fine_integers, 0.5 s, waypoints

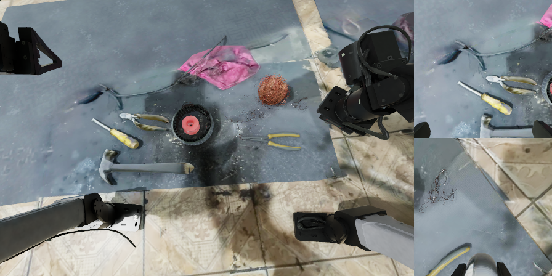R 266 -289 125, 29 -20 -94, -56 -83 0, 27. L 275 351 305, 47 -1 -88, 1 -100 2, 92. Camera 41 2 569, 34 6 -94, 5 -100 -4
26576,-28860,12482,28592,-8728,5178,2745,27521,35109,30542,30314,178,7656,9193

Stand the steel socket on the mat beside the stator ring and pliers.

22898,-9153,14677,30867,-978,5394,2059,27509,35104,30565,30308,169,7667,9200
